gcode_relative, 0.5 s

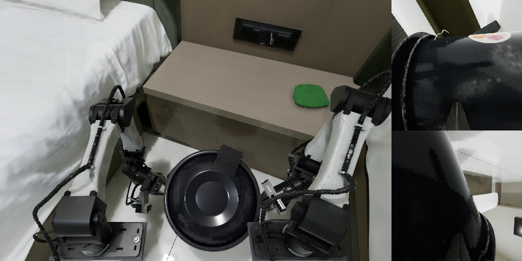R 114 -176 233, -32 88 -36, -94 -34 1, 0. L 165 88 224, -50 -86 -5, 44 -21 -87, 0. Camera -86 -2 914, 60 1 -80, 0 -100 -1

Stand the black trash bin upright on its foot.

T1 G91 G1 X35.9 Y-12.6 Z-17.1 A-2.3 B2.8 C-15.8 S0.0
T2 G91 G1 X42.4 Y-11.6 Z-13.6 A4.7 B6.9 C7.5 S0.0
